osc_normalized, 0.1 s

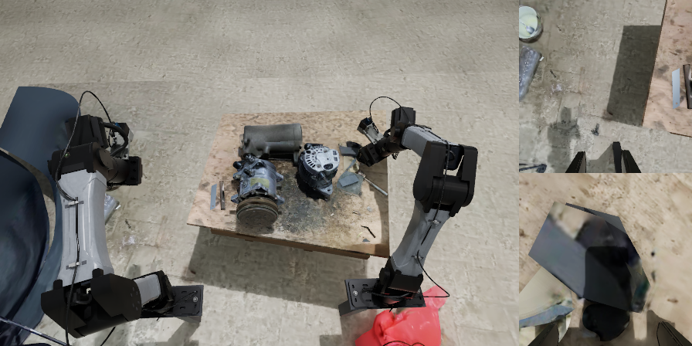R 462 -357 36, 37 22 -90, 51 -86 1, 73. L 279 364 248, 45 0 -89, -1 -100 0, 26. Camera -122 48 901, 51 -2 -86, -4 -100 0

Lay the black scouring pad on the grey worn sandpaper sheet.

[-0.003, 0.001, -0.002, 0.000, 0.000, 0.000, -0.57, 0.000, 0.000, 0.000, 0.000, 0.000, 0.000, 0.43]
